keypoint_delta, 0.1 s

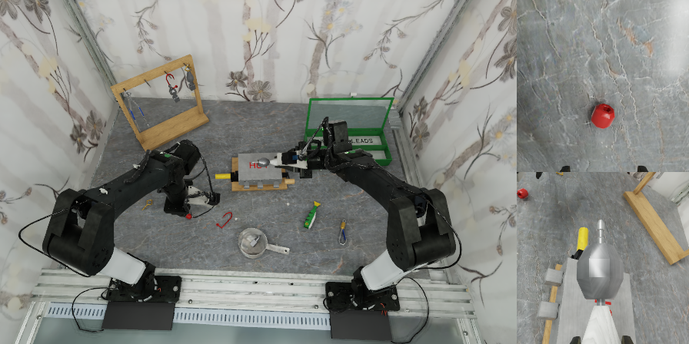R 73 725 483, -86 46 22, -4 -49 87, 24. L -216 832 381, -1 100 0, -4 0 -100, 38. Camera 903, 1 85 53, 100 -1 0

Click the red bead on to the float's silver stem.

R500500500499489521501512479 L502513502490500508514499495
